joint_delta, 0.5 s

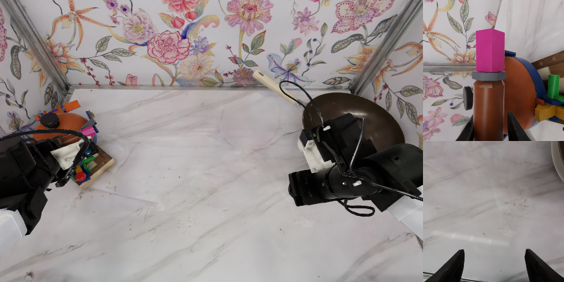R joints 22 71 67 -67 4 11, 248 -215 180, 34 6 -94, 18 -98 0, 70. L joints 14 71 34 10 5 80, 373 385 163, 89 14 -43, -39 -28 -88, 33. Camera 8 8 696, 58 -1 -81, 0 -100 1

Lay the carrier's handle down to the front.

R500500500500500500501 L498496495486499498499
